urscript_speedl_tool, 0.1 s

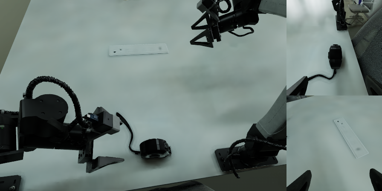R 222 380 552, -80 57 17, 22 1 98, 93. L -34 424 146, 89 44 10, 10 0 -99, 93. Camera 566, 6 83 56, 100 -7 0

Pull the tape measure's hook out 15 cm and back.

speedl(in_tool([0.000, 0.000, 0.000, 0.00, 0.00, 0.00]), a=5) # right
rq_move(0) # right
speedl(in_tool([0.004, 0.001, -0.001, 0.00, 0.00, 0.00]), a=5) # left
rq_move(0) # left
